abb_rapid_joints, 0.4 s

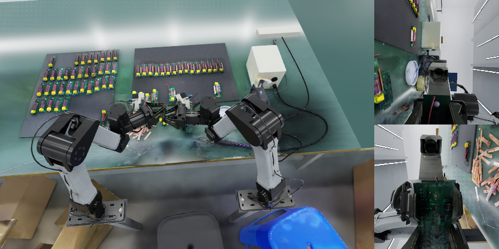R joints 33 119 46 71 -50 89, 312 49 138, 11 99 -2, -1 -2 -100, 30. L joints -22 109 34 69 40 -86, 353 46 138, 46 -89 -8, 4 -7 100, 31. Camera -134 -18 870, 48 -3 -87, -8 -100 -1
T_ROB_R: MoveAbsJ [33.2,119.1,45.8,71.2,-50.2,88.9], vmax, fine, tool0;
T_ROB_R: g_MoveTo 30.1;
T_ROB_L: MoveAbsJ [-22.5,108.6,33.6,69.0,39.9,-86.2], vmax, fine, tool0;
T_ROB_L: g_MoveTo 30.7;

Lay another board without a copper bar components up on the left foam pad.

T_ROB_R: MoveAbsJ [33.3,118.9,45.7,71.5,-50.6,89.6], vmax, fine, tool0;
T_ROB_R: g_MoveTo 21.2;
T_ROB_L: MoveAbsJ [-22.6,108.5,33.7,69.4,38.8,-85.8], vmax, fine, tool0;
T_ROB_L: g_MoveTo 12.1;
